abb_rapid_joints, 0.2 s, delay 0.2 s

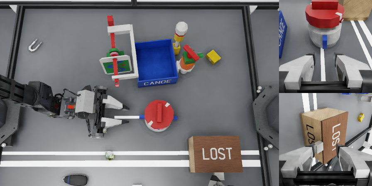R joints 49 26 1 -24 103 54, -198 -195 129, 71 -6 -70, 70 -1 72, 38. L joints 2 23 55 5 -57 -1, 0 35 53, -3 -94 -35, -100 4 0, 32. Camera -158 -16 821, 29 1 -96, 0 -100 -1
T_ROB_R: MoveAbsJ [48.8,26.1,0.6,-23.6,103.3,54.1], vmax, fine, tool0;
T_ROB_R: g_MoveTo 37.9;
T_ROB_L: MoveAbsJ [2.1,22.5,55.1,4.8,-57.2,-1.2], vmax, fine, tool0;
T_ROB_L: g_MoveTo 32.2;

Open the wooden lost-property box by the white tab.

T_ROB_R: MoveAbsJ [56.8,35.4,0.2,-28.2,109.6,61.3], vmax, fine, tool0;
T_ROB_R: g_MoveTo 37.7;
T_ROB_L: MoveAbsJ [2.1,22.3,54.9,5.1,-57.5,-1.4], vmax, fine, tool0;
